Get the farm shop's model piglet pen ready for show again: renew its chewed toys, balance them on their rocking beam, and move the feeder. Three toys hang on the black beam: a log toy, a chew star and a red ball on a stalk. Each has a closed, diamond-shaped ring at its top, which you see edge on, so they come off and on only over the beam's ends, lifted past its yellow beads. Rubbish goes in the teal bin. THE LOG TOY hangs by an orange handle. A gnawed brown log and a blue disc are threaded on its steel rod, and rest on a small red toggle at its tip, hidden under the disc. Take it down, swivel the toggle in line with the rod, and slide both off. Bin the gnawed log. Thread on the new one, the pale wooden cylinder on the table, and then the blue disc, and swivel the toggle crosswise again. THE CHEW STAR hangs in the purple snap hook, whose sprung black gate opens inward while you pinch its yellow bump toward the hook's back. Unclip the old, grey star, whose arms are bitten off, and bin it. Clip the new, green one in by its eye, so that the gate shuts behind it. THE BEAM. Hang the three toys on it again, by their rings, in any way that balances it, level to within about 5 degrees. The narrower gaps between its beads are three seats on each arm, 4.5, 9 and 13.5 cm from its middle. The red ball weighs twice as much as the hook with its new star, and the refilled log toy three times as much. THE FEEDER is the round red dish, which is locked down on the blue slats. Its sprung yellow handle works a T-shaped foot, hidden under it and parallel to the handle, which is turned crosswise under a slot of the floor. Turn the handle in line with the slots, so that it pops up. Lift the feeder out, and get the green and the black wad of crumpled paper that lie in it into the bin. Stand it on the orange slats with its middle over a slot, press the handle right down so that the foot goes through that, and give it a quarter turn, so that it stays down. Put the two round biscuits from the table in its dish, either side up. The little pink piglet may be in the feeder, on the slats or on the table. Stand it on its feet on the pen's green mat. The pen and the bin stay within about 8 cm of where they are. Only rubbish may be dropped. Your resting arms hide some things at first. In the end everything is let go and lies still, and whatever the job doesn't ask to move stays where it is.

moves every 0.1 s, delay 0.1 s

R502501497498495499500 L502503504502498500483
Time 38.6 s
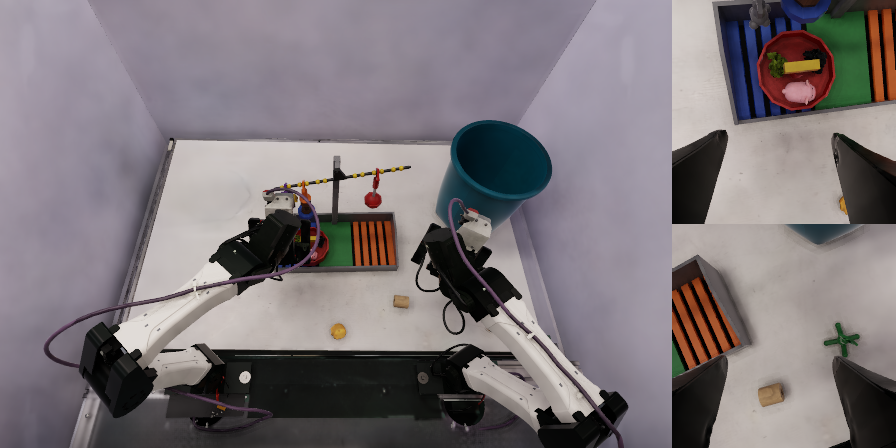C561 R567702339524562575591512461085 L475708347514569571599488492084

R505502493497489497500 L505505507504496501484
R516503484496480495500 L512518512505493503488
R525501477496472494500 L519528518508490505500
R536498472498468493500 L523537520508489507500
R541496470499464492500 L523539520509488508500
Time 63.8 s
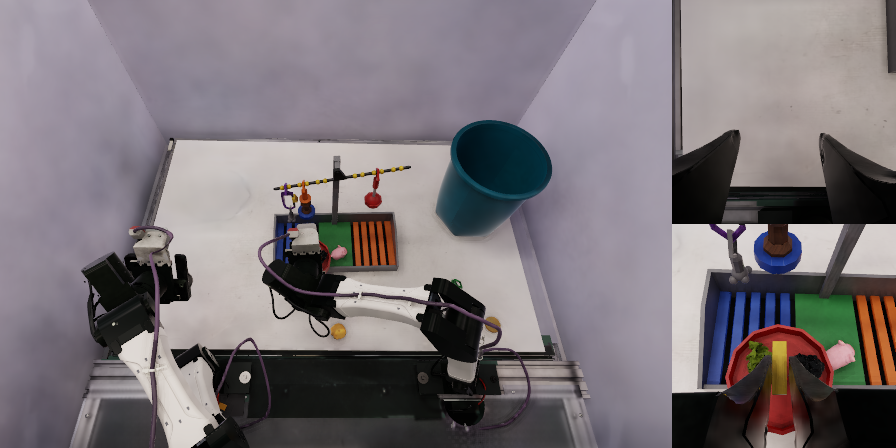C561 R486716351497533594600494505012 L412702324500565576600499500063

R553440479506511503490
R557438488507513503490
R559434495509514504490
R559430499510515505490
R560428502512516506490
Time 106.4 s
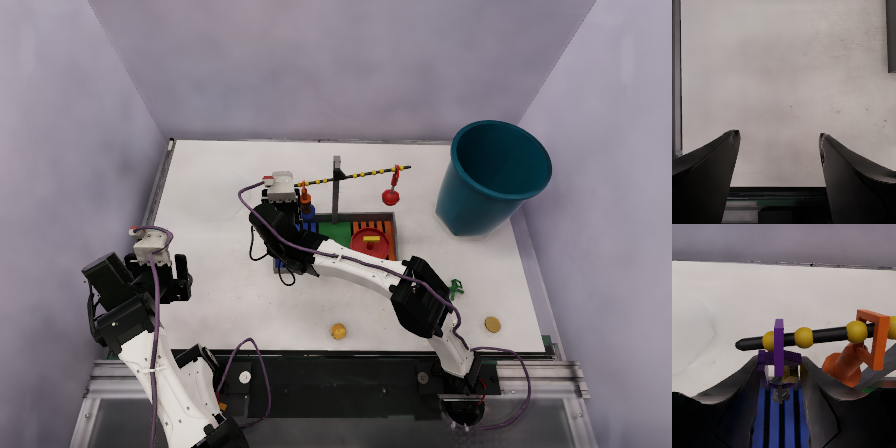C561 R472698379496518598600497504029 L412702324500565576600499500063

R492479499499493499490
R488472498500486501490
R486466498501480502490
R490461498501478503490
R496455497502478504490
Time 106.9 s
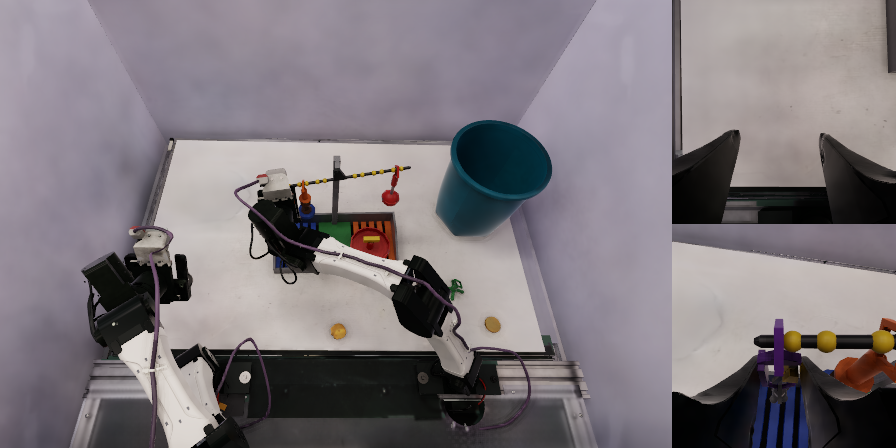C561 R469699379486523596598492516029 L412702324500565576600499500063

R500450497503483506490
R502449496504487507490
R501452496505491507490
R503455496504494506490
R505459497504496506490
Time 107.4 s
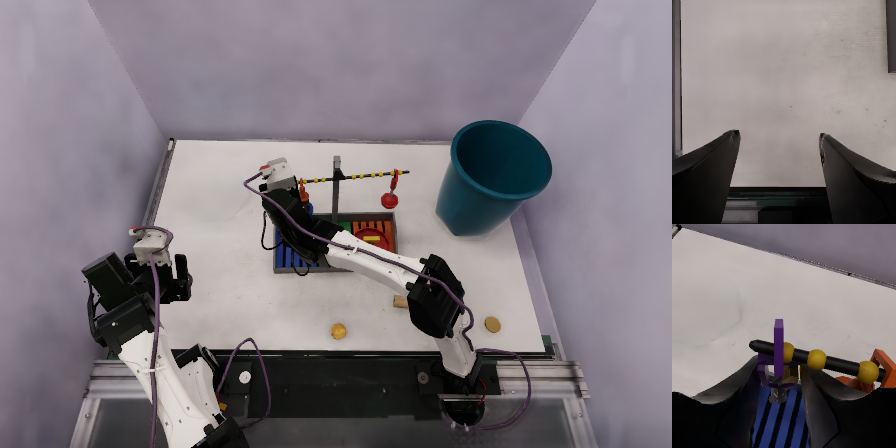C561 R468693379470525592594493533029 L412702324500565576600499500063

R506460497504498506490
R506460497505499507490
R506459497505499507490
R506459497505500507490
R506460498505500507490
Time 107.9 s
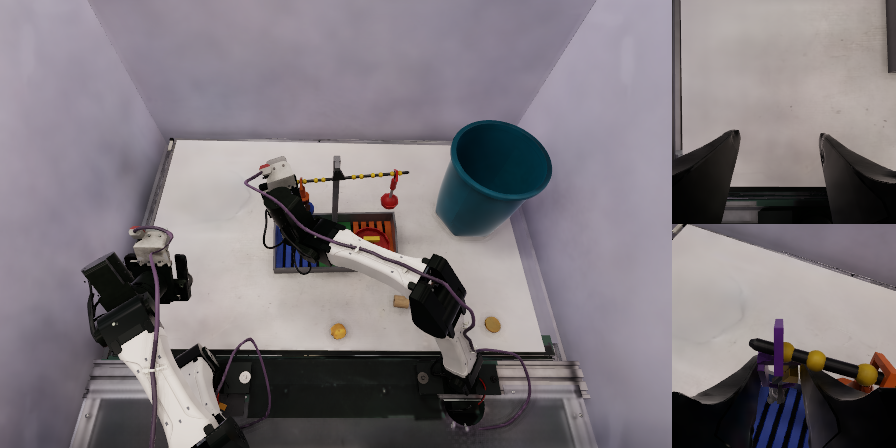C561 R468693379468526591593492535029 L412702324500565576600499500063

R503460497505500507490
R500459497505500507490
R500461497505500507490
R500464497504500507490
R500468497504500506490
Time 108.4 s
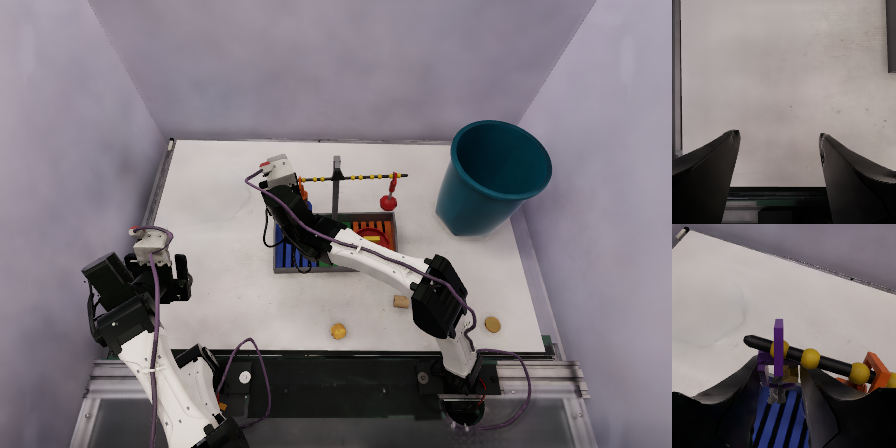C561 R468691379468525591593493535029 L412702324500565576600499500063

R500469497504500506490
R500468497504500506490
R500468497504500506490
R501470497504500506490
R502476497503500505490
